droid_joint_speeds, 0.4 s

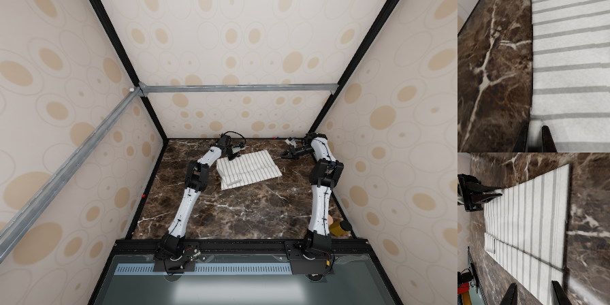R joints -14 154 146 -90 -53 -27, 502 -298 87, 12 79 -60, 20 -61 -77, 31. L joints -20 159 137 -31 35 48, 570 -14 19, 27 -71 -65, -96 -22 -16, 12. Camera -57 63 797, 64 0 -77, -1 -100 0

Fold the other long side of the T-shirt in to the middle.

[0.00, 0.00, 0.00, 0.00, 0.00, 0.00, 0.66, -0.07, -0.52, -0.51, 0.13, -0.18, -0.06, 1.00]
